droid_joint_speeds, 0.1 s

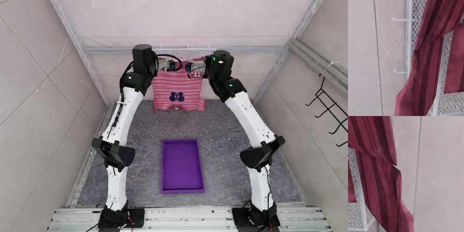R joints 27 127 147 -23 26 -90, 580 -100 462, 100 0 -5, 5 1 100, 11. L joints -18 124 148 -33 -19 89, 584 172 464, 99 1 -15, -15 1 -99, 11. Camera -51 68 801, 64 0 -77, -1 -100 0

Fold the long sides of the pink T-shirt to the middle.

[0.00, -0.01, -0.02, 0.03, 0.00, 0.00, 1.00, 0.00, 0.00, 0.00, 0.00, 0.00, 0.00, 1.00]
